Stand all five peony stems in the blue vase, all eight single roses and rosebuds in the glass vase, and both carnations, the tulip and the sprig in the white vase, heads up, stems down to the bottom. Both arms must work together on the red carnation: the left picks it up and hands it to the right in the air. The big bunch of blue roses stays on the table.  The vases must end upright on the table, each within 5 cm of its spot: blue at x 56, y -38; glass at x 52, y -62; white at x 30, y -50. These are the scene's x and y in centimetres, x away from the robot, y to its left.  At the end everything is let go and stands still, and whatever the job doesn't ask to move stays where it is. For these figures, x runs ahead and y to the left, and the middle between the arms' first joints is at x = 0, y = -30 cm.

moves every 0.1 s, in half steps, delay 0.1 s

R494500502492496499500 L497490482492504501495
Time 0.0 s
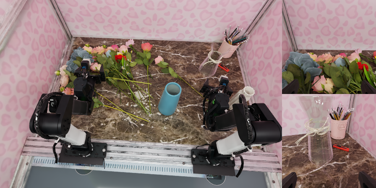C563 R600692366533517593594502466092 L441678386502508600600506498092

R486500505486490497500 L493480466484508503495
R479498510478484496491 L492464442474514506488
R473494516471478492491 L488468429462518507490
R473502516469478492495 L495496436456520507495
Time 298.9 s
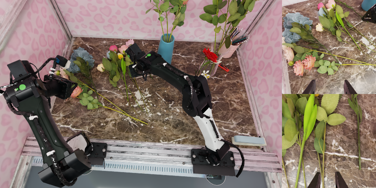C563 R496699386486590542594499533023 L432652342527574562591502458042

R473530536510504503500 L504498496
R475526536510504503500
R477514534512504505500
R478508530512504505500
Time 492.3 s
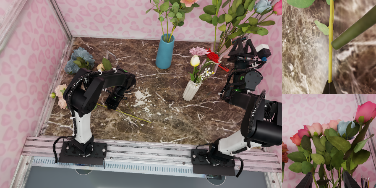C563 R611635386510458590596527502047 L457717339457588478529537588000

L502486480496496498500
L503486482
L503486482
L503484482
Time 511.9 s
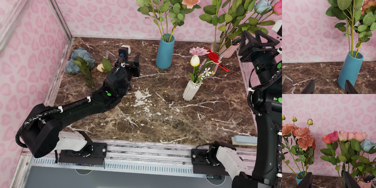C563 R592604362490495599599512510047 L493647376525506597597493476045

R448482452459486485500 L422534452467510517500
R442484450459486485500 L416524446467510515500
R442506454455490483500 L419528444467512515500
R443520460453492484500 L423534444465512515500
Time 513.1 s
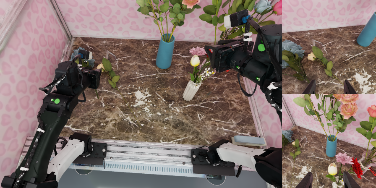C563 R556605346471547584594500533047 L453651358523550583596501472042

R469558514485510493494 L463506443479522508500
R451570518483506491500 L447504442479520510500
R459558519485504493500 L468500450485520507500
R460548523490506497500 L482506451483524507500
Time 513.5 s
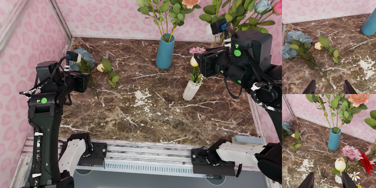C563 R550614346474556579594498533042 L442650351522560577596502471042

R458548521492504497500 L482508451482524505500
R443556518490502497500 L468502450483520507500
R453546520492504499500 L479500458488518505500
R454546522492504499500 L495500462492520503500
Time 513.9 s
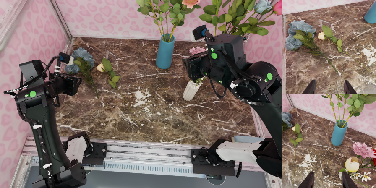C563 R542623347475562574594497535042 L435651347522569569594503467042

R452548522492504499500 L503500468494518500500
R442554523492502497500 L496496470496514500500
R451548520494502498500 L500492478498512500500
R449550520492502499494 L507494483502510500500
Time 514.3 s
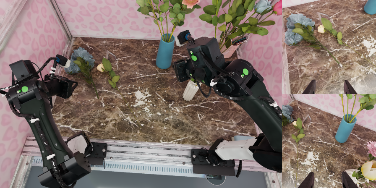C563 R534632349475568569593496536042 L431652343524573564592503462042

R447550520492502499494 L515494489504508498500
R438556523492500497500 L513494491504506498500
R449548520492500497500 L513494493504504496500
R451552518492500497500 L511492493506504496500
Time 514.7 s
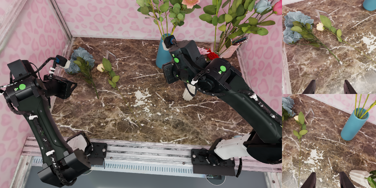C563 R525642351476573564592496539036 L431653342526575561591502459042

R447552516492500497500 L510492495506502496500
R435560515490498497500 L508494495
R445554514490498497500 L506498498
R445552514490500499495
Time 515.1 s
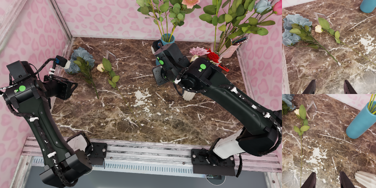C563 R518649352478577560591495540036 L432651342527573563591502458042

R443548514490498501495
R431552515488496501500 L498504500
R441540513492496501500 L498504500
R441540513492498501500 L498506500
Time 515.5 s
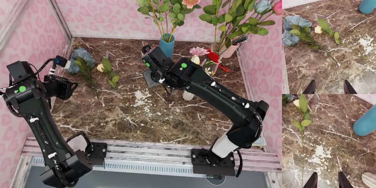C563 R510661355480582553590494542032 L433651342528572563591502458042

R439538511490498503500 L498504500
R429546516488496501500 L500504500
R441542511490496501500
R442548508490496499500
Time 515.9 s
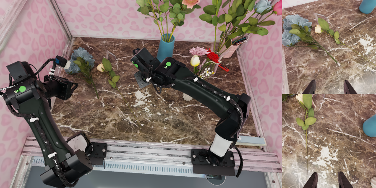C563 R502667356480585549590495544032 L433651342528573563591502458042

R440548507488496499500
R431552511488496499500
R444548506488496497500
R450556502486496495494
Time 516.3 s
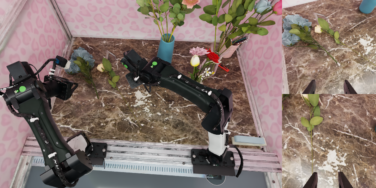C563 R492676359480588543588497547032 L433651342528573563591501458042

R450558502486496495494
R440564505484496495500
R454558500485496493500
R458566499485498493500
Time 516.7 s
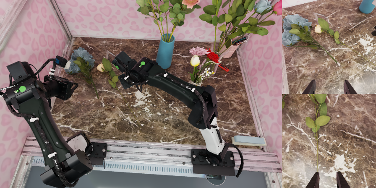C563 R485683361480590539587498549027 L433651342528573563591501458042

R462570499487498493500
R454574506487498493500
R464566503489498493500
R472566500490498495500
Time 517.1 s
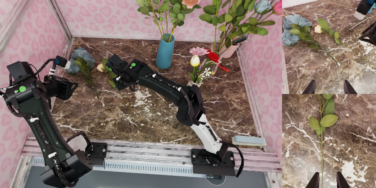C563 R478692363481592534587499550027 L433651342528573563591501458042

R484560497492500495500
R482554501496500496500
R480550506
R480546506
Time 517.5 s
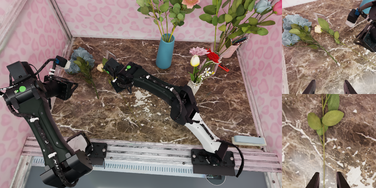C563 R476701363484594531586498550027 L433651342528573563591501458042

R482532503
R482526503
R484524503
R484526503
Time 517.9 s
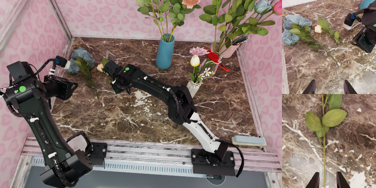C563 R474704364484594531586498550027 L433652342528573563591501458042

R486532501
R486532501
R486530501
R488524499
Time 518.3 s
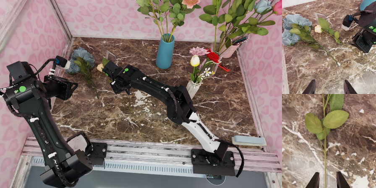C563 R473707365484594531586498550027 L433652342528573563591501458042

R490518499
R492514499
R492512499
R492514497
R492514497
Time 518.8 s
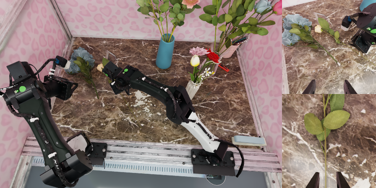C563 R473708365484593531586498550027 L433652342528573563591501458042

R496514496
R498510496
R500504500
hold
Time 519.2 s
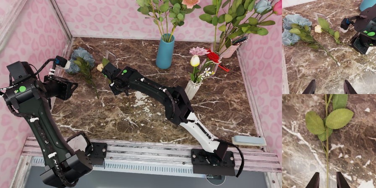C563 R472710364484594531586498551027 L433652342528573563591501458042

hold
hold
hold
R498512506
R493524511
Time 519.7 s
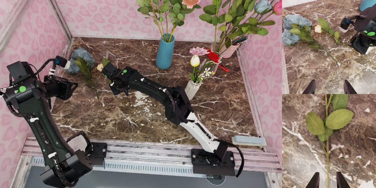C563 R472710365484594531586498550027 L433652342528573563591501458042

R489536517
R489540519
R491536519
R493522515
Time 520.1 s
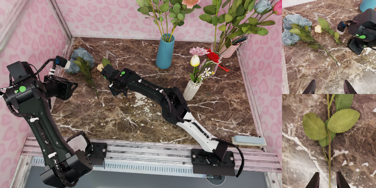C563 R470716366485594530586498550027 L433652342528573563591501458042

R495514512
R495510512
R497512514
R497516514
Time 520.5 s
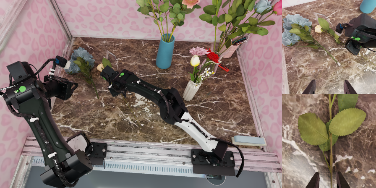C563 R468719367484594531586498550027 L433652342528573563591501458042

R499514512
R501512512
R499510514
R501506512
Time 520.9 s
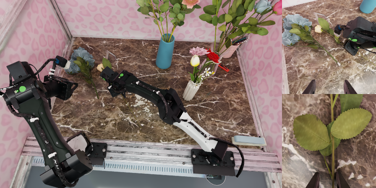C563 R468721368484594531586498550027 L433652342528573563591502458042

R503504512
R507504510
R507504508
R507504508
R507504508
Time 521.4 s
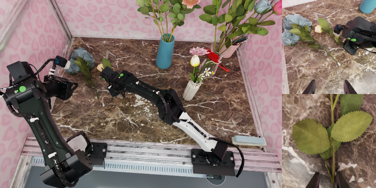C563 R467721368484594531587498550027 L433652342527573563591501458042

R504504504
R502504500
R500504496
R500504496
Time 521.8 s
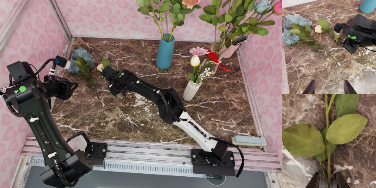C563 R468721370484594531587499550027 L433652342527573563591501458042

R500504496
R500504496
R502504496
R502504498
R502504498
R502504498
R502504498
R502504498
R502504498
R502504500
R504504500
R502504500
R502504498
R502502498498500500474
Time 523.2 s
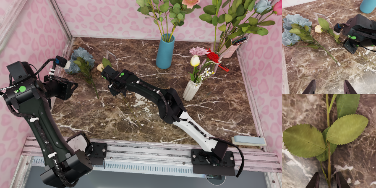C563 R468721370483594531586499550027 L433652342527573563591502458042

R502502498498500500474
R502502498498500500491
R500504496
R500502496
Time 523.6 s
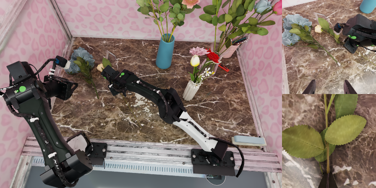C563 R468721370484593532587498550002 L433652342527573563591501458042

R500502496
R502490494500500502499
R504476494504500504499
R505452492511502507499
R508426495517504509499
R502392500525508514499
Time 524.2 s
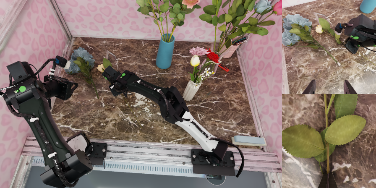C563 R470721368483593532587498550002 L433652342527573563591501458042

R494358506533512517499
R485322517544516525499
R476330528542516527499
R478356532534514525499
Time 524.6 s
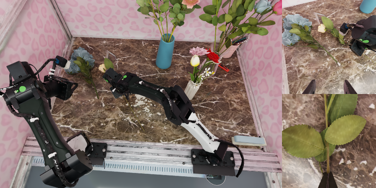C563 R471712366483590539587496548002 L433652342527573563591501458042

R483352533536516523499
R488336531542520523499
R486340527540518523499
R484348523534514525499
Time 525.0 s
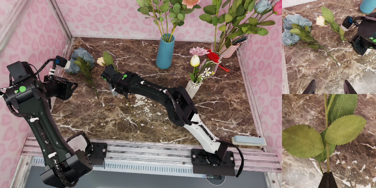C563 R471707367483587546589494545002 L433652342527573563591501458042

R482324525538516529499
R486344529536516527499
R488358527532514524499
R490340523534514525499
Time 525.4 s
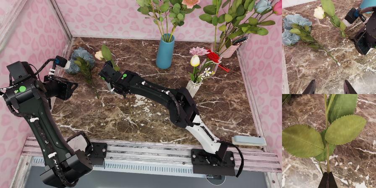C563 R469698368482583553591493542002 L433652342527573563591501458042

R490352521532512526499
R492330521538516527499
R495346516534514525499
R495358516530512526499
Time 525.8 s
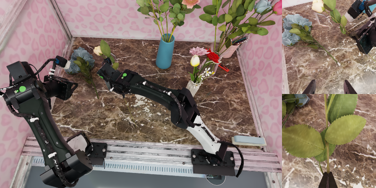C563 R468692369481578559592492539002 L433652342527573563591501458042

R495358516528512526499
R495352518530514526499
R495360518528514526499
R499374514526512522499
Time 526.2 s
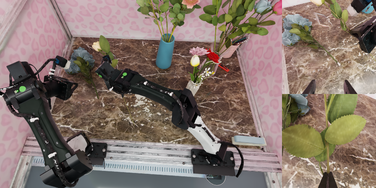C563 R467686370480575563593493537002 L433652342527573563591501458042

R503394510521510518499
R503400510520510519499
R503400510520508519499
R503400508518508519499
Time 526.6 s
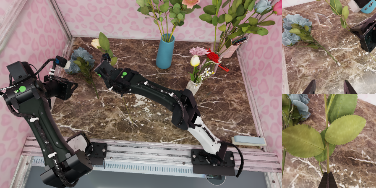C563 R467684371480573565593493536002 L433652342527573563591501458042

R501406508518508519499
R498422506513506517499
R498456504509504509499
R498492504
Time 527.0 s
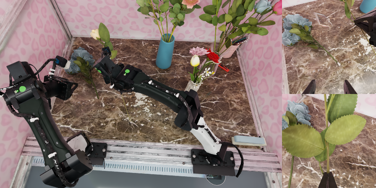C563 R467671372477566572595498532002 L433652342527573563591501458042

R498518502
R498524500
R496524500
R498524500
R498524500
R498522500
R498522500
R498522500
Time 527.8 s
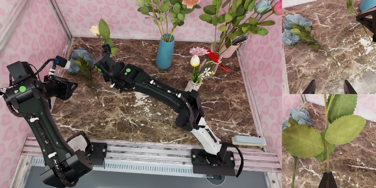C563 R467669372476564573595499532002 L433652342527573563591501458042

R498518500
R498512498
R500506498
hold
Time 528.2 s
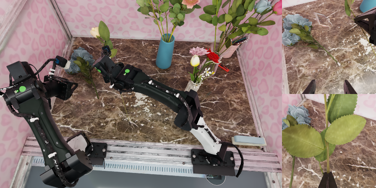C563 R467671373477565572595498532002 L433652342527573563591501458042

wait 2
R519482488504498502499
R537464481508498505499
R567426465519498511499
R581360460532496522499
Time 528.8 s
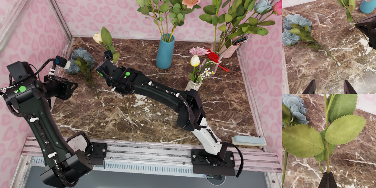C563 R473679369482569570594492532002 L433652342527573563591501458042

R554346476534498527499
R555332480541500531499
R564354475540500525499
R591378459537500515499
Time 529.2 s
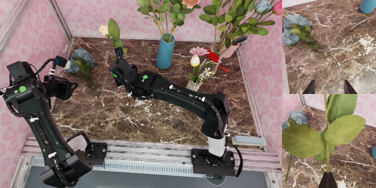C563 R483660363473557578594498534002 L433652342527573563591501458042

R601364456539500517499
R568378475534502519499
R572376474534502519499
R580384472533502517499
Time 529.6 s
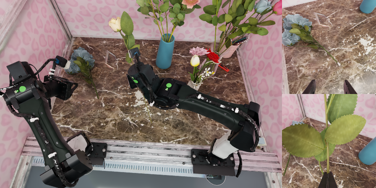C563 R495647358470546584594499535002 L433652342527573563591501458042

R606392468531500512499
R620374471533500513499
R613378485529502514499
R602400498521502510499
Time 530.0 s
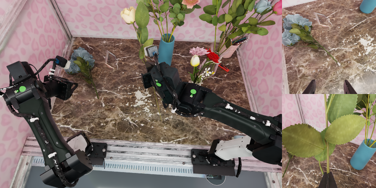C563 R512630353467531589594500535002 L433652342527573563591501458042

R587428503514498505499
R556458502508496501499
R558464501506494500499
R567460505504494500499
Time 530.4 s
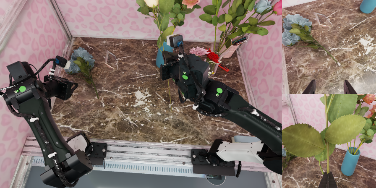C563 R523622355468526591594501533002 L433652342527573563591501458042

R581454510502494500499
R564452503504494502499
R560446501504492502499
R561446507502490502499
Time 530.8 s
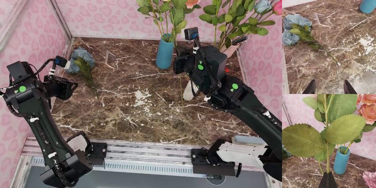C563 R534620359470529591595500531002 L433652342527573563591501458042

R573448516500492500499
R557452510502492502499
R549462508500488500499
R547470514496486496499
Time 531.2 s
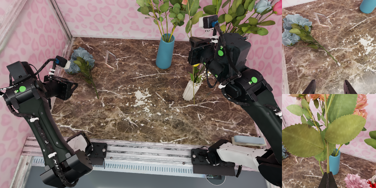C563 R546614364472530591596502529002 L433652342527573563591501458042

R562468525496488496499
R545470517498490498499
R539472513498486498499
R541470515498486496499
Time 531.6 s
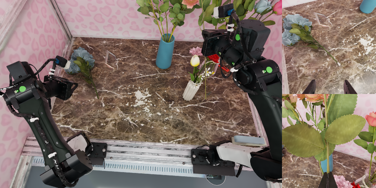C563 R557612370472535589596502530002 L433652342527573563591501458042

R558464526498488496499
R545468515500490496499
R539470513502486498499
R543468515506486500499
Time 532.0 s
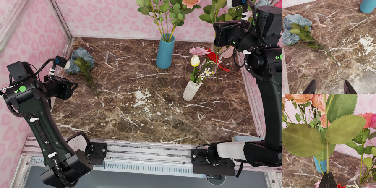C563 R567609375473538588596503529002 L433652342527573563591501458042

R556460524508488499499
R541464517508490499499
R535462517516486501499
R540456519522486504499
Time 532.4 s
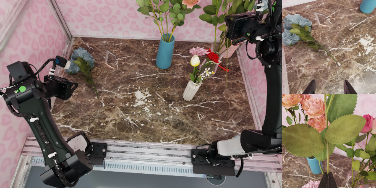C563 R578607381472538588596504529002 L433652342527573563591501458042

R550446528529488506499
R551434534543490509499
R539426533555488512499
R524422524565486515499
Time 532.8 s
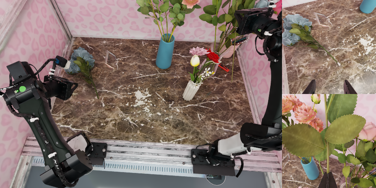C563 R589605388469527591595506531002 L433652342527573563591501458042

R517418515570488517499
R510398503575490516499
R510380493581492514499
R518380503579492512499
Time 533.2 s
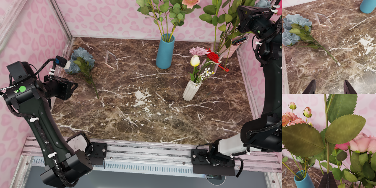C563 R593604396465502594593509534002 L433652342527573563591501458042

R527392518573494510499
R535424537555494508499
R538458551535496505499
R529474538522498502499
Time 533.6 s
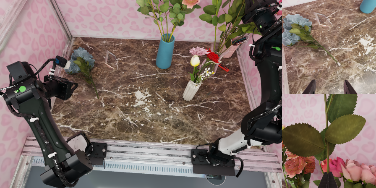C563 R597597403464479591592506538002 L433652342527573563591501458042

R519478517520498498499
R508494495518498497499
R503512488516498495499
R501542488510500495499
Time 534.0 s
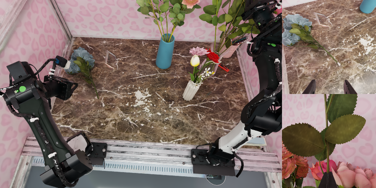C563 R600599409464474589592505539002 L433652342527573563591501458042

R499562492506500496499
R499566490506500494499
R497560486507500491499
R497534486509500491499
